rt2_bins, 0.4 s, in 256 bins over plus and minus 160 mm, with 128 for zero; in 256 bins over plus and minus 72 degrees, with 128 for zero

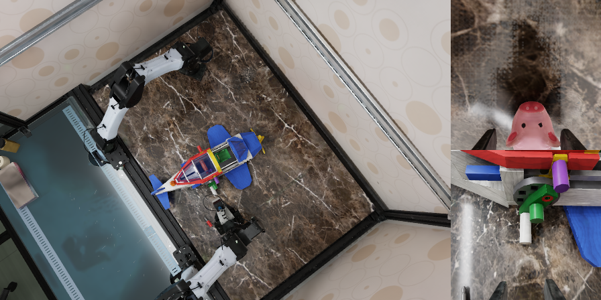R 232 -176 96, 10 70 -71, 99 -13 2, 31. L 473 354 22, 10 5 -99, 49 -87 1, 52. Camera 262 -157 1346, 9 12 -99, 81 -59 0

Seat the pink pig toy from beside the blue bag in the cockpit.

0 128 128 128 128 128 128 173 128 128 128 128 129 128 126
